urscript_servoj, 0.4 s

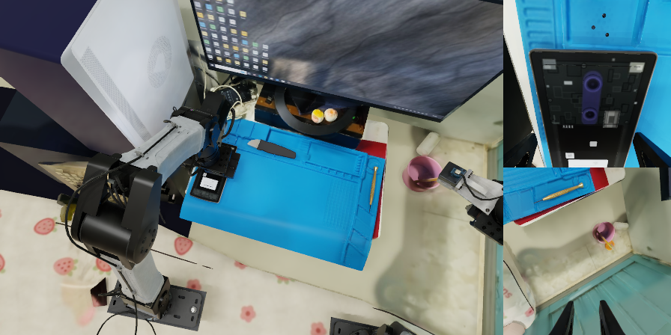R joints -21 78 82 -72 -7 -84, 281 -336 224, 39 -2 -92, 83 -43 36, 26. L joints -9 107 69 -49 0 -5, 338 197 20, 6 0 -100, -8 -100 0, 93. Camera 43 39 807, 37 7 -93, 19 -98 0
servoj([-0.3652, 1.3530, 1.4254, -1.2621, -0.1183, -1.4719]) # right
rq_move(185) # right
servoj([-0.1558, 1.8687, 1.2100, -0.8570, 0.0008, -0.0838]) # left
rq_move(3) # left

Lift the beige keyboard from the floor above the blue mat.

rq_move(184) # right
servoj([-0.1532, 1.8183, 1.2976, -0.9819, -0.0055, -0.0905]) # left
rq_move(0) # left
